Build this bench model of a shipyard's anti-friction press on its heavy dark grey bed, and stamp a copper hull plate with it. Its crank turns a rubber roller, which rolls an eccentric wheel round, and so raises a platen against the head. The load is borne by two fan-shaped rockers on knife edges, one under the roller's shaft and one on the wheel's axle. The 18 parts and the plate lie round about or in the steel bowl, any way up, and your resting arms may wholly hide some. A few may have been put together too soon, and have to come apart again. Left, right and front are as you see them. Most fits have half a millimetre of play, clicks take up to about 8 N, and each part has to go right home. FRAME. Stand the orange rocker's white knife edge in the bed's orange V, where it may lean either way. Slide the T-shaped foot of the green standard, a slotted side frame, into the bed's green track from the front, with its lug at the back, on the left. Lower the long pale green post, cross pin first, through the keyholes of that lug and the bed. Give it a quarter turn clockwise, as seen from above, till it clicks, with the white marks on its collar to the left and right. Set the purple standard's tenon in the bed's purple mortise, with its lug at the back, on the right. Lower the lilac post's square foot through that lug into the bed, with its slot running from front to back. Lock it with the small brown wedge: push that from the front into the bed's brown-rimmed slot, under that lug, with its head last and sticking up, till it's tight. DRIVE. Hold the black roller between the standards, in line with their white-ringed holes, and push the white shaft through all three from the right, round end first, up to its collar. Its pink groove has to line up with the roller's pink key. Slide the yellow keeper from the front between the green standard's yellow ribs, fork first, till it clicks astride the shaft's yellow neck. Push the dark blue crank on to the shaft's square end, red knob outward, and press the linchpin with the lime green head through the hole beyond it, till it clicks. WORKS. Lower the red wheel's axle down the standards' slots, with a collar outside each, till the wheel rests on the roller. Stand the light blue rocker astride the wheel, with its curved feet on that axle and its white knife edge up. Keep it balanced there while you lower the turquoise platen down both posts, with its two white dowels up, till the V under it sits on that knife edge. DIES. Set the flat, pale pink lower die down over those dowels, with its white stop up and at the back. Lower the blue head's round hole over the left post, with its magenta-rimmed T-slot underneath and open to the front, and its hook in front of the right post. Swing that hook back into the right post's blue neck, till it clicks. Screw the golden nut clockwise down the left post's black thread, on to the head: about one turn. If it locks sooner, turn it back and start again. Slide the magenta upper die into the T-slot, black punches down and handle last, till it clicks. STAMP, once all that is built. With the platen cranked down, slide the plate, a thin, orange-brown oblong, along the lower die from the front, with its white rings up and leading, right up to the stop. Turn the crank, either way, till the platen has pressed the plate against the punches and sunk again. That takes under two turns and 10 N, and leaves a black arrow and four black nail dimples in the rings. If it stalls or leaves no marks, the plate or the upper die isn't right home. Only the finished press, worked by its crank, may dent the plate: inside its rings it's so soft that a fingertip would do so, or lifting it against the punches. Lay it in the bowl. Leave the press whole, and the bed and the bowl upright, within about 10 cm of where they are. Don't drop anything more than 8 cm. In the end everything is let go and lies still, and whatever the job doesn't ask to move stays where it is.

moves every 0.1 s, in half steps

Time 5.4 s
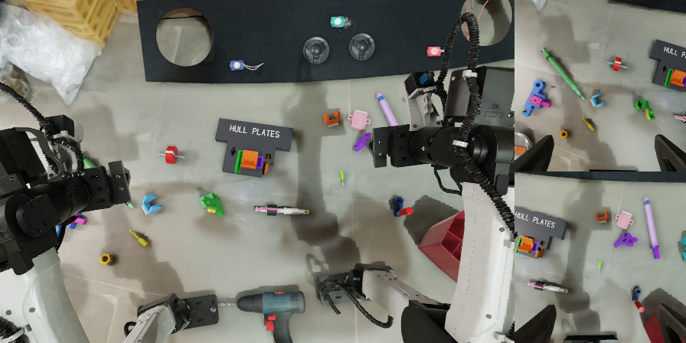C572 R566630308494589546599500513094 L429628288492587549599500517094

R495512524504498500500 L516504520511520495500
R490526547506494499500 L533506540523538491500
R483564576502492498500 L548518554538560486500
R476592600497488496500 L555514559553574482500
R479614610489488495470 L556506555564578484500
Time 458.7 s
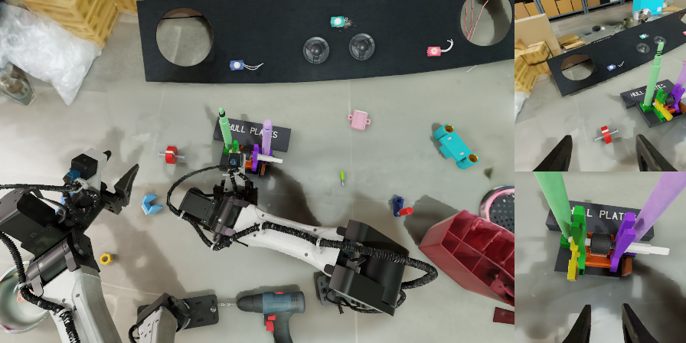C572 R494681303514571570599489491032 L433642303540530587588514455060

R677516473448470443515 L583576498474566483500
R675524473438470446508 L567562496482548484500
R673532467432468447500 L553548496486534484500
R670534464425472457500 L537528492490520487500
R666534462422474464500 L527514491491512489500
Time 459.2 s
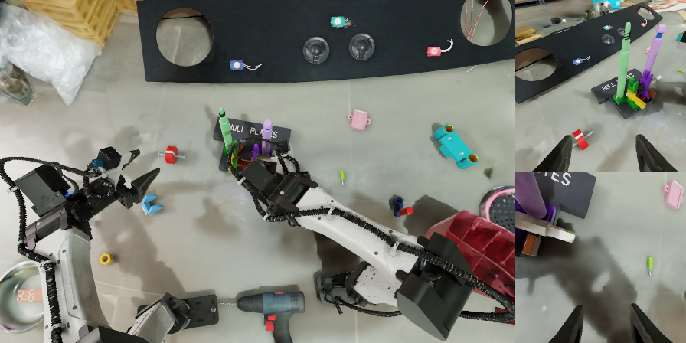C572 R529680302528585545593465508043 L440651305560535572575506434060

R662534463420482478500 L520508488493508489500
R656534463421486490500 L518508488493508489500
R651534464425494505500 L518508488491506489500
R645534465429500518500 L518508488491506489500
R640532473440506531500 L515510490491504491500
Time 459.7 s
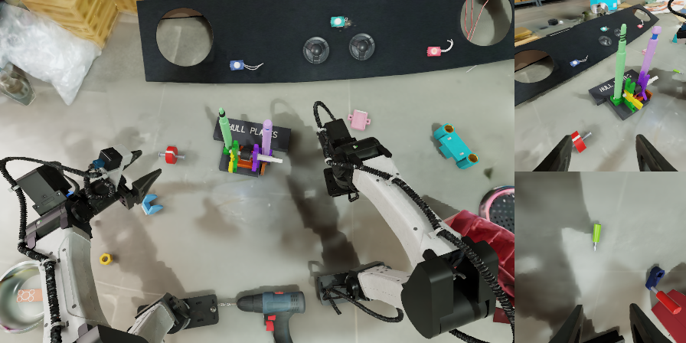C572 R564684300530595505594469512043 L442651305562534570574505432060

R633532482449510538500 L511508491493504493500
R630536490461516542500 L507506495495502495500
R630538492470518545500 L502504496
R614542490481518540500
R598542490488516535500
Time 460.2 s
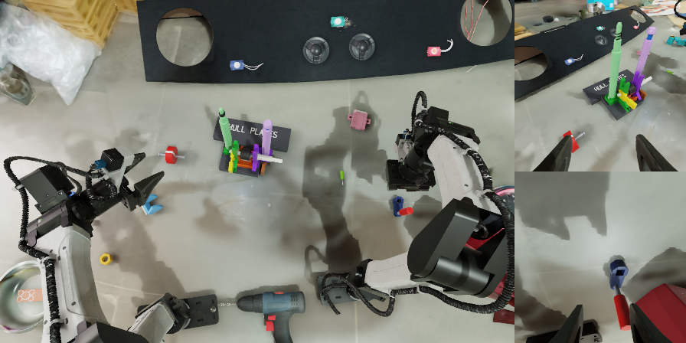C572 R596688298509598483599489491043 L443652304564534568573501431060

R558540487491510527500
R534538488493506521500
R507530493494500515500
R496524498496498514500
R494520501497496512500
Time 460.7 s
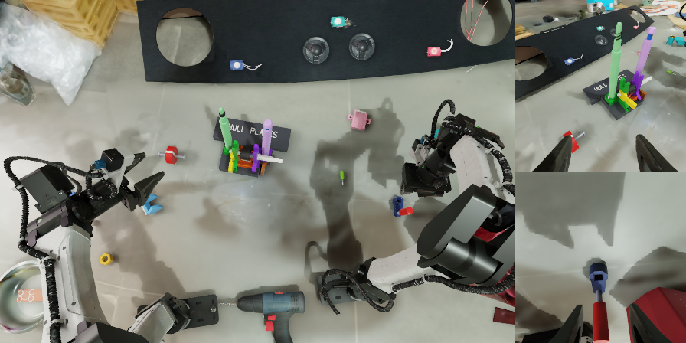C572 R603691296503598481599495486043 L443652304564534568573501431060

R494520501497498512500
R494520501497498510500
R494520501497498510500
R494516501497498508500
R498508502
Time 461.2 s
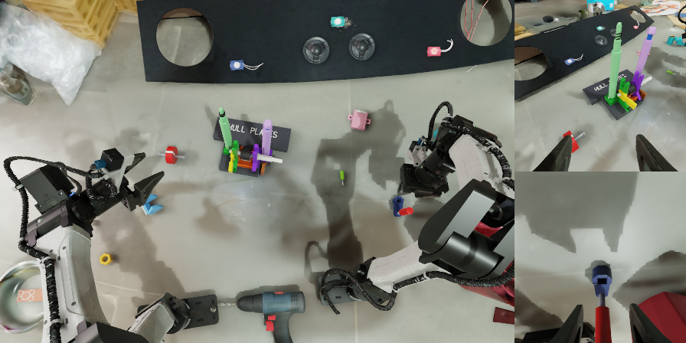C572 R602693296499598479599498487043 L443652304564534568573501431060

hold
hold
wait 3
R502518502502502500500
R503536504504504498500
R502548500
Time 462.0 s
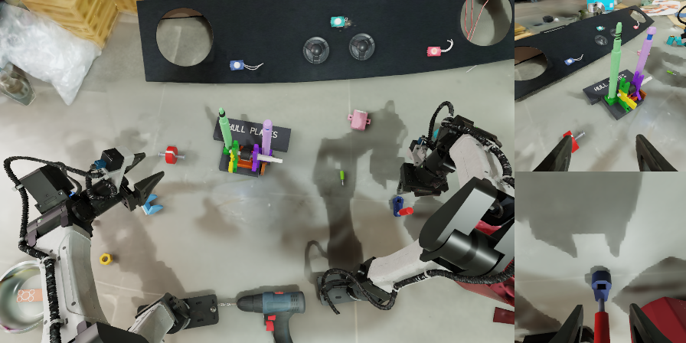C572 R603695297499598481599499486043 L443652304564534568573501431060

R497554492
R494552487
R495548489
R494544485498502502500
R492542481496502503500
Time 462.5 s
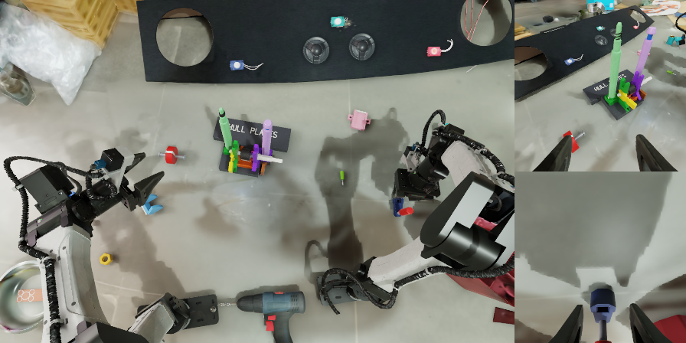C572 R602703296498598481599499486043 L443652304564534568573501431060

R492532481
R492522485
R493514489
R493512489
R493512489
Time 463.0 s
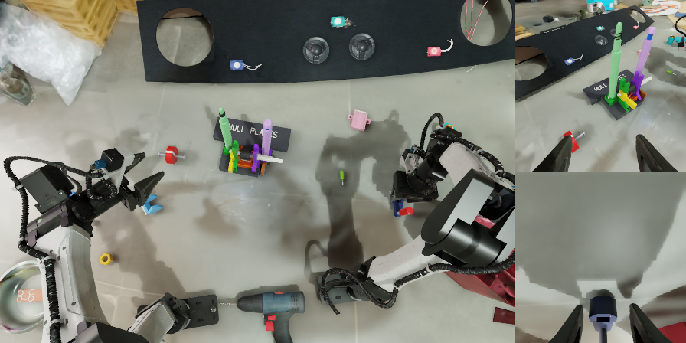C572 R602705295497598480599500485043 L443652304564534568573501431060

R494510487
R493508489
R497504494
hold
hold
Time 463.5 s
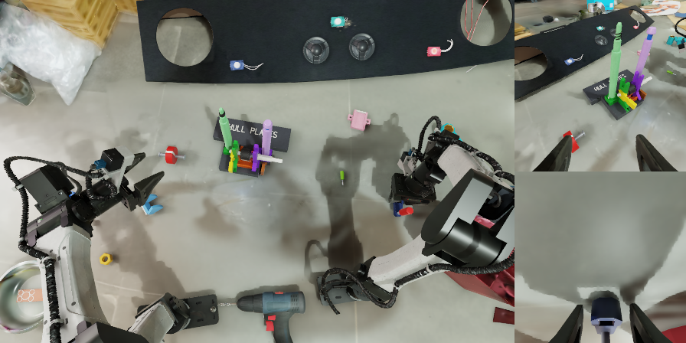C572 R601706294497598479599500485043 L443652304564534568573501431060

hold
R500500500500500500460
R500500500500500500460
R500500500500500500477
R500500500500500500477
R498500500500500500477
R495488491496500502490
R492476485494500503490
R490454485494500503490
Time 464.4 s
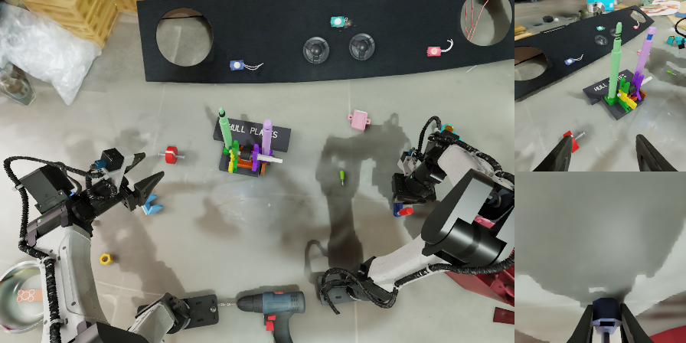C572 R601706293496598478599501485024 L443652304564534568573501431060

R492432485494500503490
R500424500500500500490
R508420515507500495490
R507438511507500495490
R502456502
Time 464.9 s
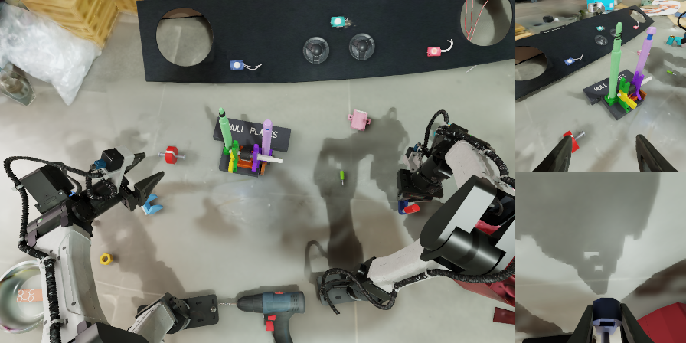C572 R602699294496598479599500485024 L443652304564534568573501431060

R498468498
R498470498
R500470500
R500470500
R502474502
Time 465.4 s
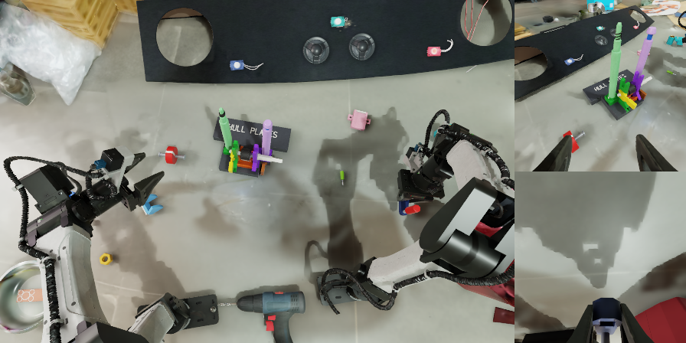C572 R601697293496598478599501485024 L443652304564534568573501431060

R502480504
R500492502
hold
hold
hold
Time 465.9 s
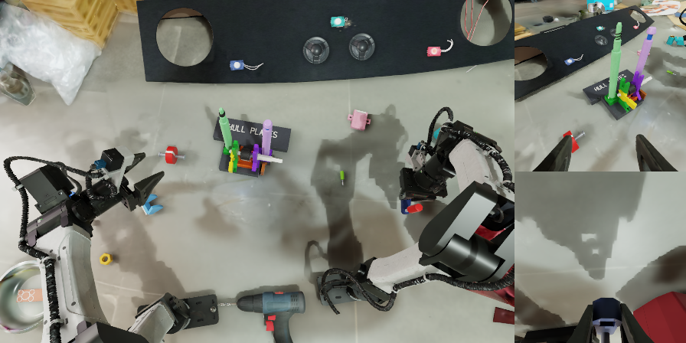C572 R601695294497598479599500485024 L443652304564534568573501431060

hold
R480490516513492506490
R458478531527482513490
R425470551548466520490
R398474562563454526490
R388488563573446529490
R393496568577446528490
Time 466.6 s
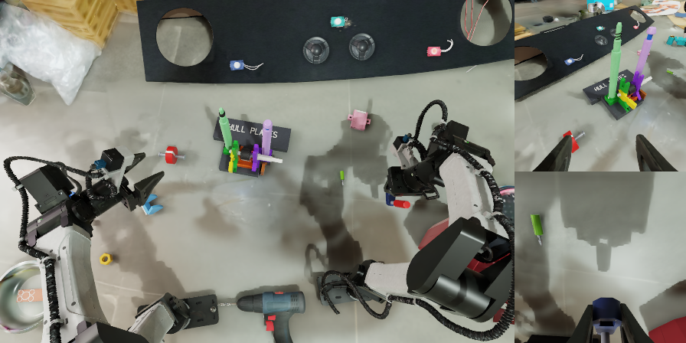C572 R587689299487599506599513507024 L443652304564534568573501431060

R403498571581446526490
R406494573584444522490
R411490572586442519490
R413486572591440517490
R415480570591440515490
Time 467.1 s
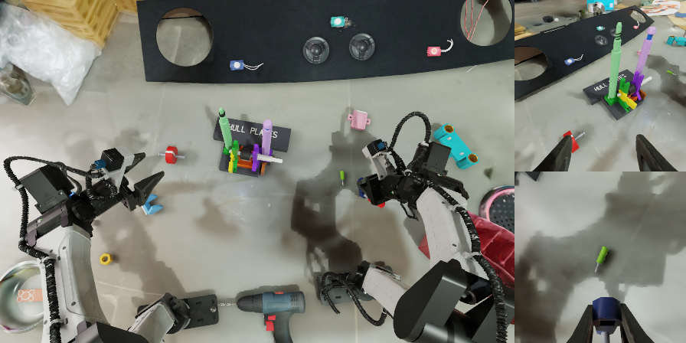C572 R570690304467587537589516542024 L443652304564534568573501431060

R415476568593438513490
R415470566596436510490
R416466562596436510490
R414464558596434508490
R413462552596434508490
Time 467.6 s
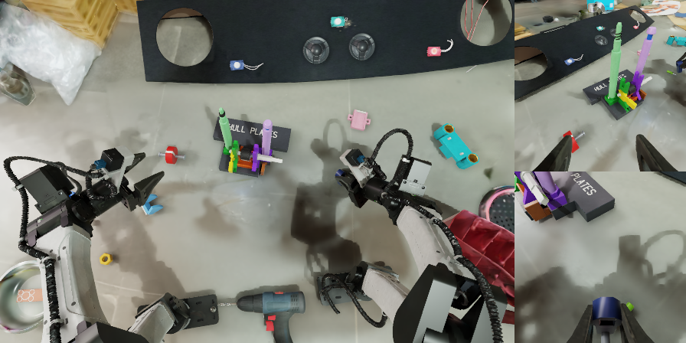C572 R555690310445563555569497573024 L443652304564534568573501431060

R410468543592432507490
R409472535590432509490
R408472529587430511490
R407472523583430512490
R405476517575432513490
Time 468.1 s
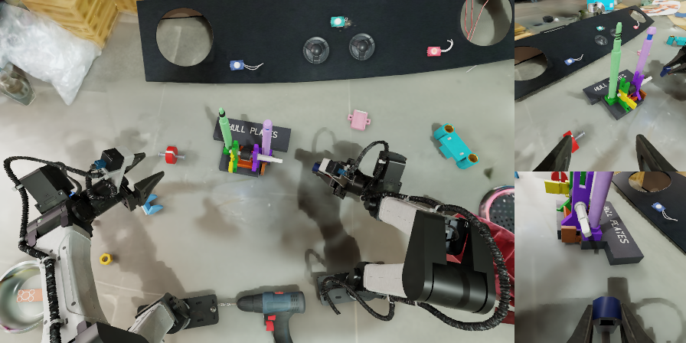C572 R539692315421538548539471588024 L443652304564534568573501431060

R406476513567436514490
R421472521557448513490
R435470524547460510490
R449474518535476508490
R456482511523484507490
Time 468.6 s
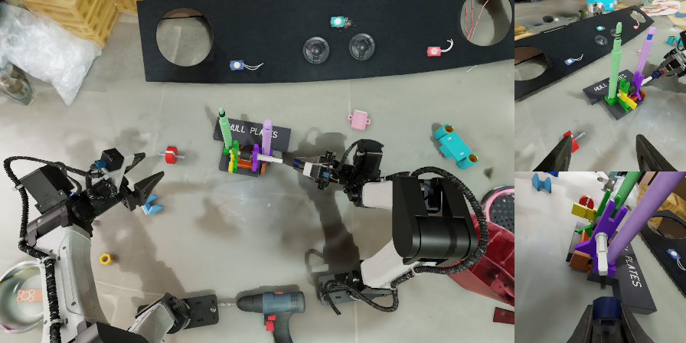C572 R526691318410526534519455587024 L443652304564534568573501431060

R465488504515490506490
R473492503511492505490
R477496503509494505490
R480500502508496503490
R484500502508496503490
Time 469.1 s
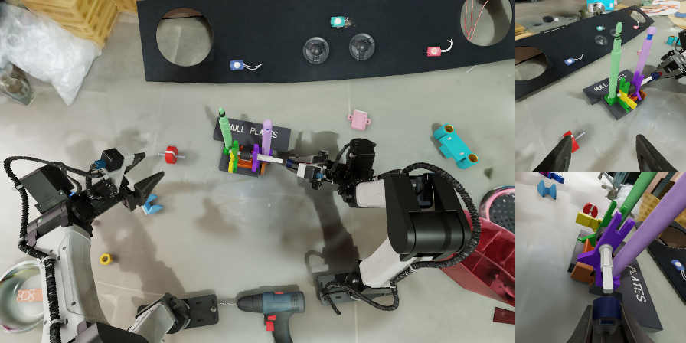C572 R521690318408524530516453587024 L443652304564534568573501431060

R490498503508498503490
R495500505508500503490
R495500505508500501490
R496502503508500501490
R496502503506498501490
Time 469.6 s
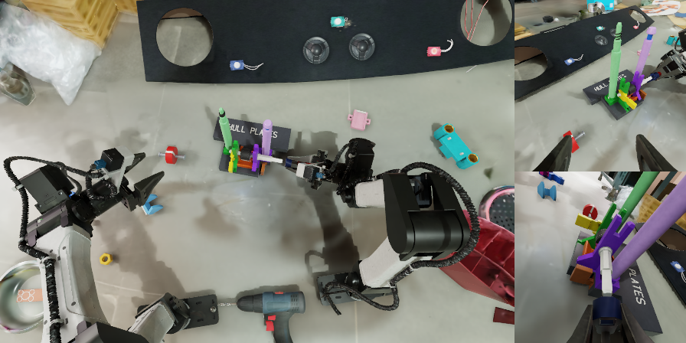C572 R521690318408524530516453587024 L443652304564534568573501431060

R496502503506500501490
R498498502506500501490
R498496504508500501490
R500496502
hold
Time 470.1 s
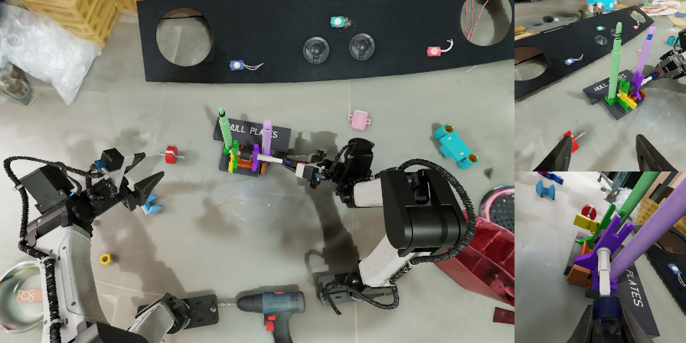C572 R520689319407522531516450585024 L443652304564534568573501431060

R500502496
R500502496
R501504494
R500504496
R500502496
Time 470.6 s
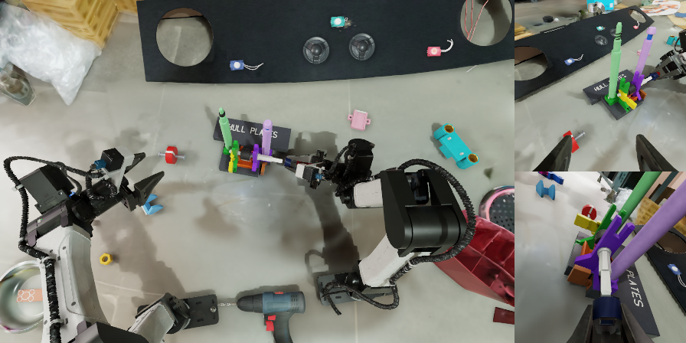C572 R520690319407522531516450585024 L443652304564534568573501431060

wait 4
R500502500
R498502500498502498490
R496500502
R494500501
R494496503
R493496505
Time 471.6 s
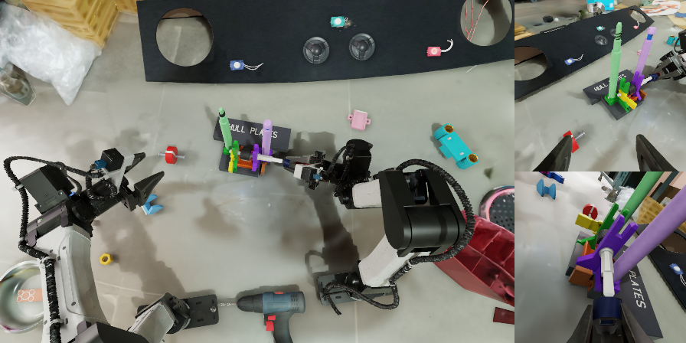C572 R519690318408523531516451585024 L443652304564534568573501431060

R491494505
R491494507
R491494507
R491492509
R487492506
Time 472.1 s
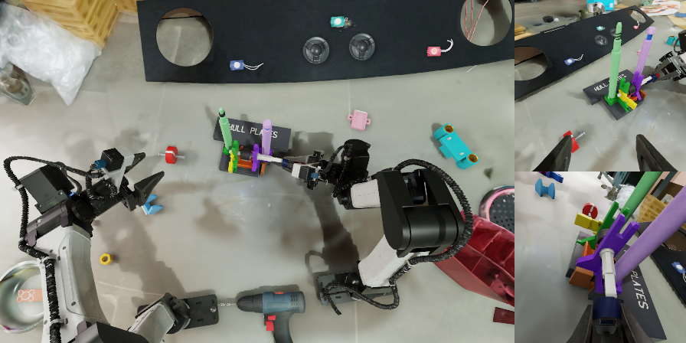C572 R518691318408524531517452586024 L443652304564534568573501431060

R483494506
R485494504
R485492504
R485494504506496501490
R485494504506496499490
R485492504506496499490
R485494504506496499490
R485494504506496499490
R485494504506496499490
R485494504506496499490
R485494504506496499490
R485494504506496499490
R485494504506496499490
R485492504506496499490
R487494505504496500490
R490496503500496500490
R492496503
R494496503
R493494505498494500490
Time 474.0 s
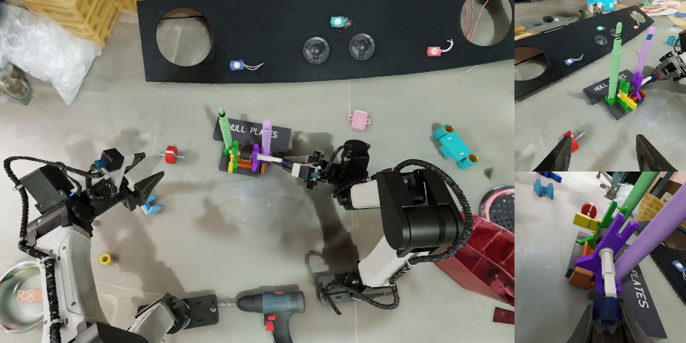C572 R518691318408524532518453587024 L443652304564534568573501431060

R493494505
R495492505
R495492505
R495490505502494502490
R497490506500494502490
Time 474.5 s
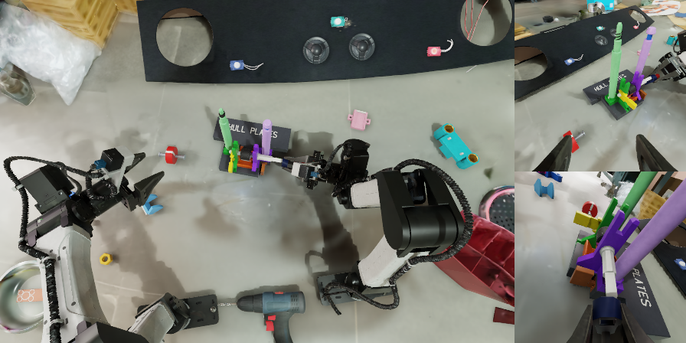C572 R519691319408525531517455588024 L443652304564534568573501431060

R497488506500494502490
R497490506
R497488506
R497488508
R497486508506498501490
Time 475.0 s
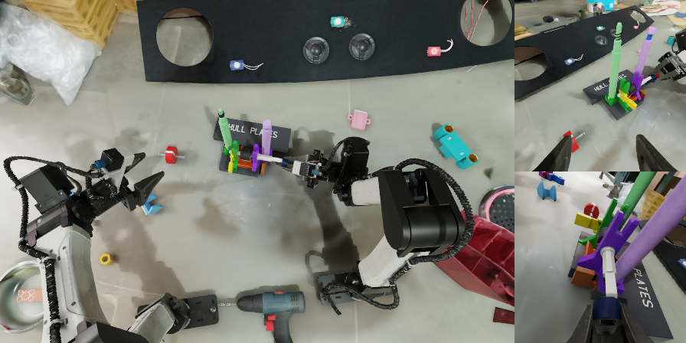C572 R519691319408525529516458589024 L443652304564534568573501431060

R499486510506498501490
R499486510508500501490
R499486510508500499490
R497486510508500499490
R499486508508500499490
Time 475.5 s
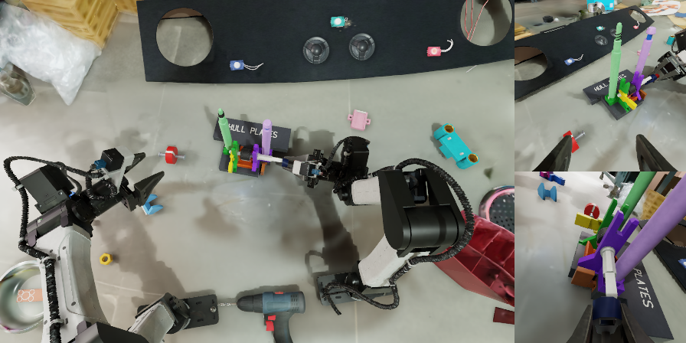C572 R519691319407525528516458589024 L443652304564534568573501431060

R499486510508500501490
R499486508508500501490
R495486507508500501490
R493486507508500501490
R493486507508500501490
R491488507508500501490
R491488507508500501490
R489488507508500501490
R487488506508500501490
R487488506508500501490
R485490506508500501490
R483490504508498499490
R483490504508498499490
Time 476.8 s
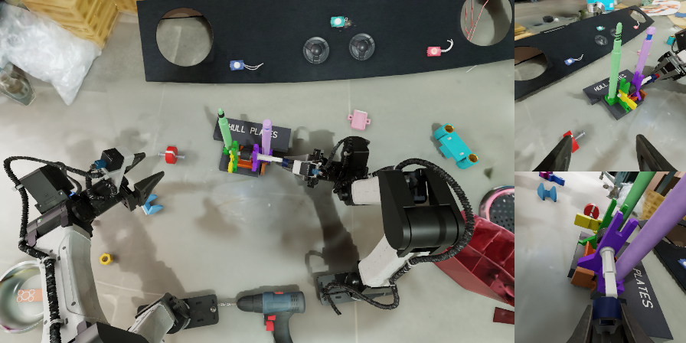C572 R519691319407525528516458589024 L443652304564534568573501431060

R485490504508498499490
R485490506508498499490
R485490506508498499490
R485492504508498499490
R485490504508498499490
R485490506508498499490
R483490504508498499490
R483490504508498499490
R485490504508498499490
R485490504508498499490
R485490506508498499490
R485490504508498499490
R489492505506498499490
R494494503
R496494502504496498490
R500494502
R502494502
R506494501
R510492503
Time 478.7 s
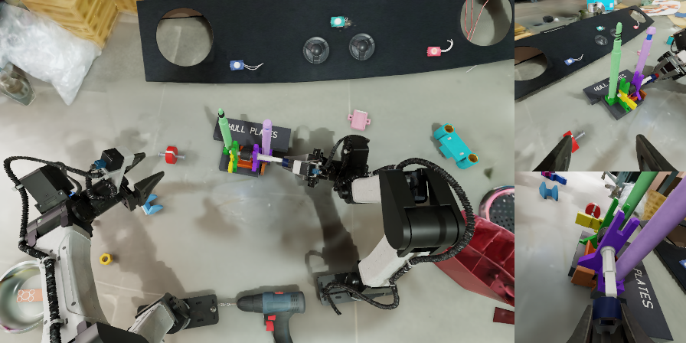C572 R519691319407526527514457589024 L443652304564534568573501431060

R514490504504500502490
R514490502
R510490499
R508490497
R508490497
R508492497
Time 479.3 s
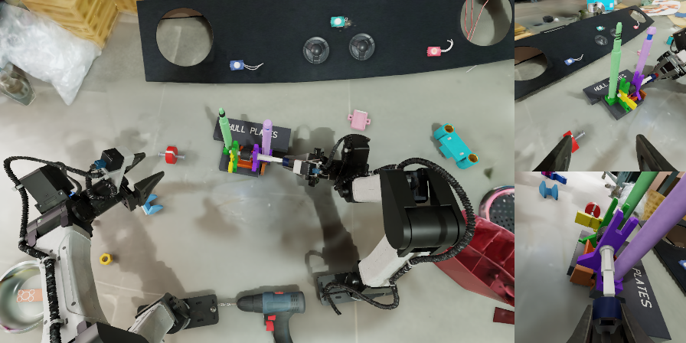C572 R519691319407526527514457589024 L443652304564534568573501431060

R508492497
R506492497
R502494496
R500496496
hold
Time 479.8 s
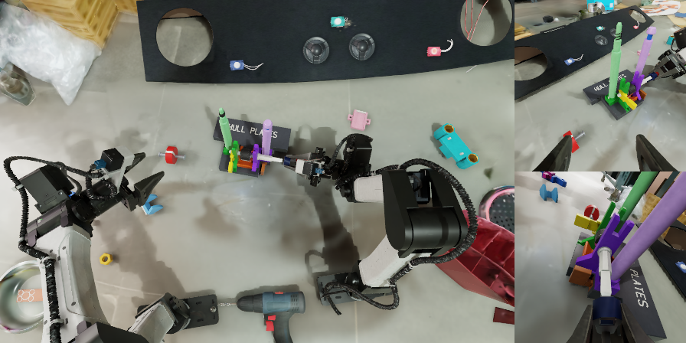C572 R520690319407524527514456589024 L443652304564534568573501431060

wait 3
R498502498
R496500500
R494498499
R494498499500502498490
R494498501
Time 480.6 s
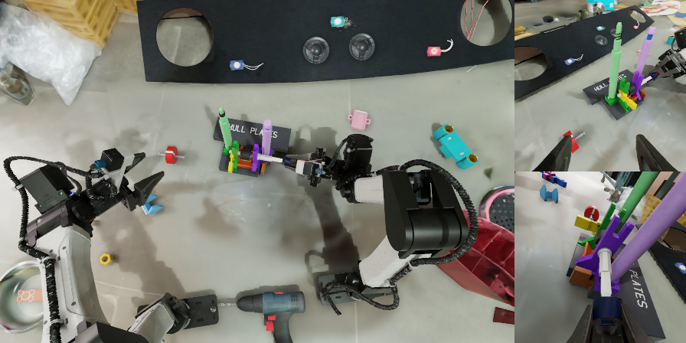C572 R520689319407524527514455588024 L443652304564534568573501431060

R496500502
R494504503
R492504503
R490506503
R490506503496504498490
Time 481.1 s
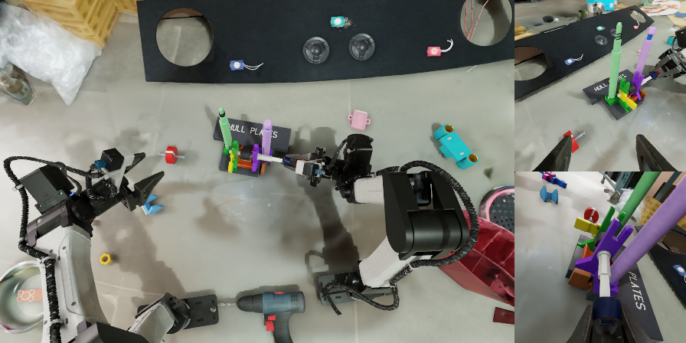C572 R519689319407523527514454588025 L443652304564534568573501431060

R489506505496504498490
R489508505494506497490
R489508507494506497490
R489510507494506497490
R489510507494506497490
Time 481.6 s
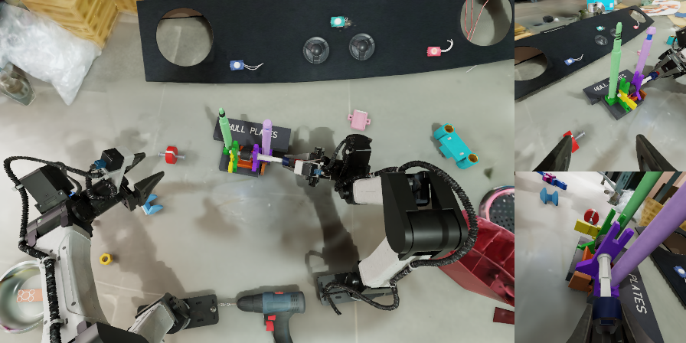C572 R519688319406523527514454588025 L443652304564534568573501431060

R487510508496506498490
R487510506497504496490
R485510506497504496490
R485510506
R485510506
R485510506
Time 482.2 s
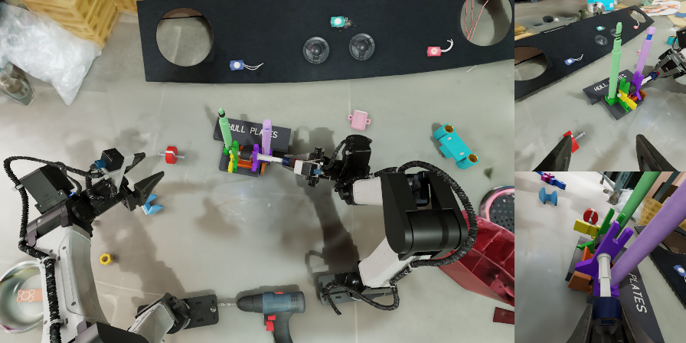C572 R519688319407523528515455588025 L443652304564534568573501431060

R485510506
R485510506
R485510506
R485508506
R485508506
R485508504
R485508506
R485508504
R485508506
R485508506
R494512503500500498490
R504514500502498498490
R510514501502500498490
R516512502
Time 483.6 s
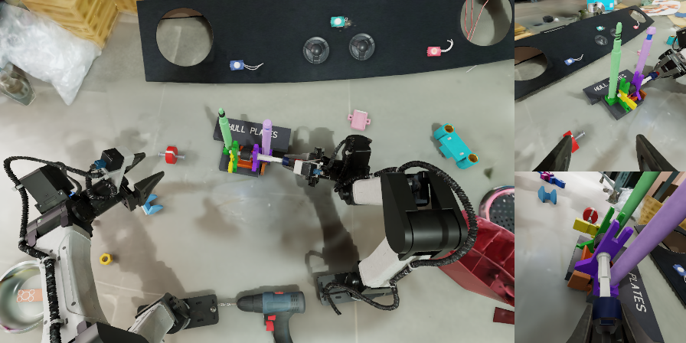C572 R519689319407523528515454588025 L443652304564534568573501431060

R514512502
R510512499
R506512497
R506512497494500499490
R506512497492500501490
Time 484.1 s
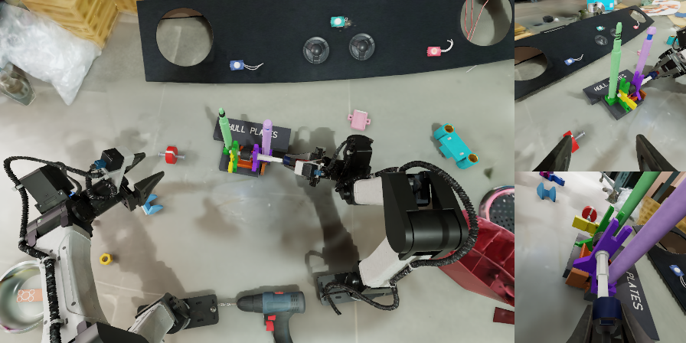C572 R519689319407523529515452586025 L443652304564534568573501431060

R506512497492500501490
R504512497494500501490
R502510498
R500510498
R500508498
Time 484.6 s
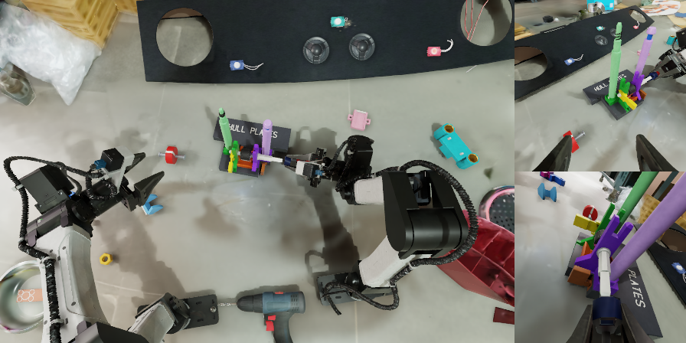C572 R520690319407524529515454587025 L443652304564534568573501431060

R500506500
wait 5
R498496502
R494496501500500498490
R494496501
R496496502
R498496504
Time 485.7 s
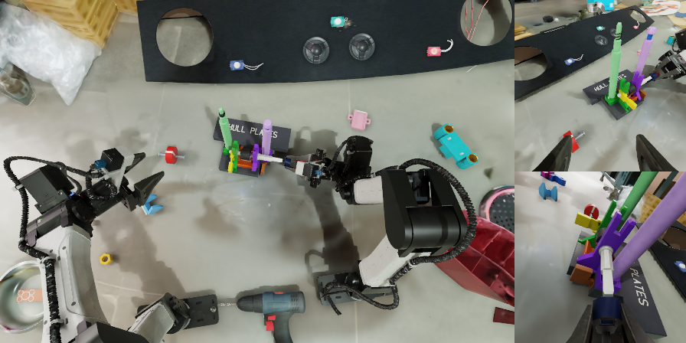C572 R520690319407524528515455588025 L443652304564534568573501431060

R498496504
R498494504
R498494504
R497494506
R497494506
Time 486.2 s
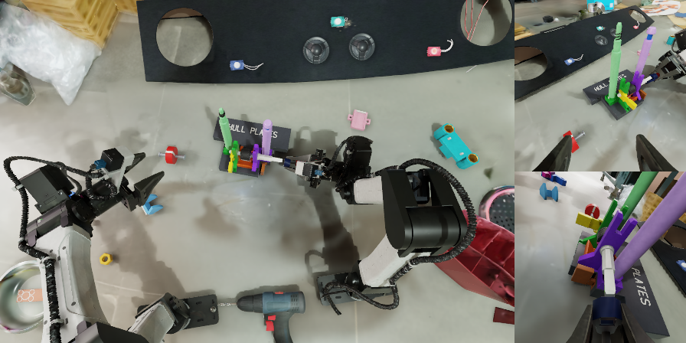C572 R520691319407524528515456589025 L443652304564534568573501431060

R499494506
R500494504
R502496502
hold
hold
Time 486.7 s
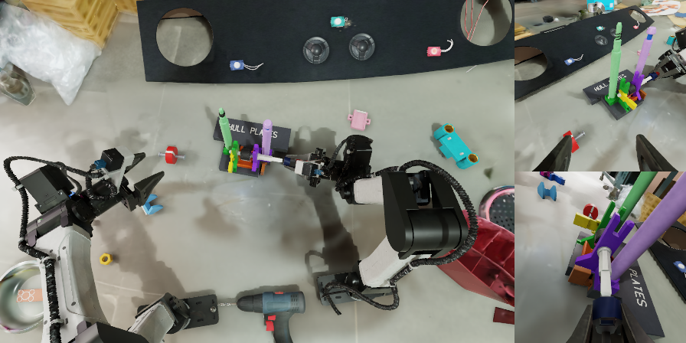C572 R520690319407525529515455588025 L443652304564534568573501431060

hold
R500500500
R498498500
R498500500498500502490
hold
R498500502
R496500502
R494500501
R494500501
R496500503
R495500505
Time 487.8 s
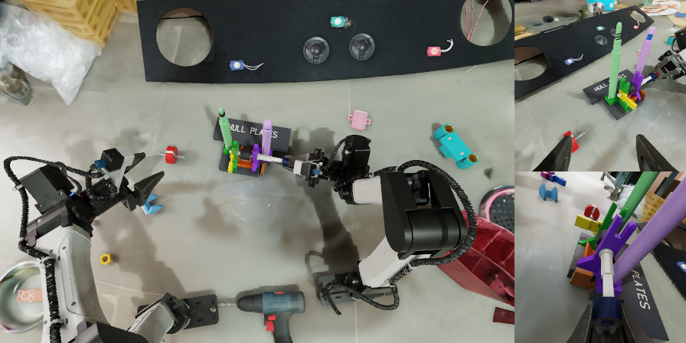C572 R519690319407525528515456589025 L443652304564534568573501431060

R495500505
R493500507
R495500507
R493500505
R495500507
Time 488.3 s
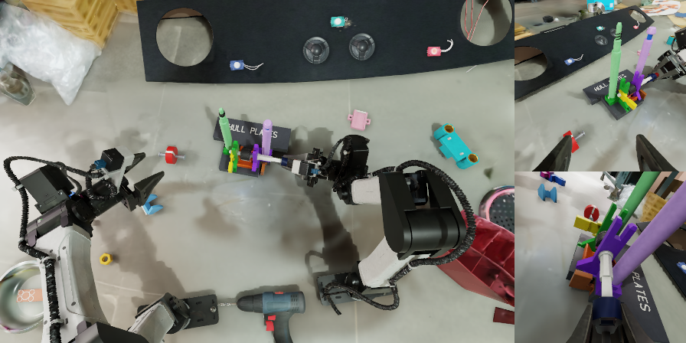C572 R518690319407525528515456589025 L443652304564534568573501431060

R493500505
R493502505
R491502505
R494502503
R496502503
